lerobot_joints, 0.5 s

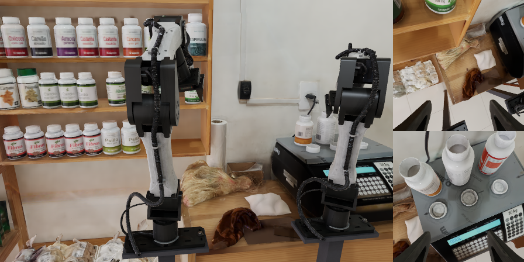R joints -34 71 74 -57 -9 -11, 280 -386 358, 57 -20 -80, -33 -94 -1, 71. L joints -11 70 94 -82 13 1, 243 144 433, 47 -32 -82, -32 -93 17, 73. Camera -610 228 604, 95 -12 -30, -12 -99 0
{"right_j1.pos": -33.8, "right_j2.pos": 71.5, "right_j3.pos": 74.2, "right_j4.pos": -56.5, "right_j5.pos": -9.0, "right_j6.pos": -11.1, "right_grip.pos": 76, "left_j1.pos": -10.9, "left_j2.pos": 69.7, "left_j3.pos": 94.5, "left_j4.pos": -82.0, "left_j5.pos": 12.8, "left_j6.pos": 1.1, "left_grip.pos": 78}

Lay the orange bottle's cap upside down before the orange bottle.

{"right_j1.pos": -34.0, "right_j2.pos": 71.1, "right_j3.pos": 74.2, "right_j4.pos": -56.9, "right_j5.pos": -9.0, "right_j6.pos": -11.1, "right_grip.pos": 76, "left_j1.pos": -10.9, "left_j2.pos": 69.7, "left_j3.pos": 94.5, "left_j4.pos": -82.0, "left_j5.pos": 12.8, "left_j6.pos": 1.1, "left_grip.pos": 79}
